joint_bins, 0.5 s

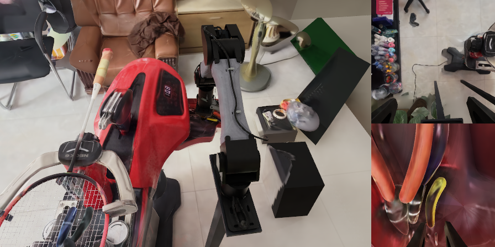R joints -92 157 91 -17 2 105, -18 -669 718, -4 -10 -99, 30 95 -11, 26. L joints 12 77 98 -85 7 12, 272 270 1240, 44 -2 -90, -3 -100 1, 92. Camera 148 -2 1508, -8 -62 -78, -99 12 0

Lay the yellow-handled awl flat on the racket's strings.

128 135 125 143 128 129 72 128 128 128 128 128 128 255
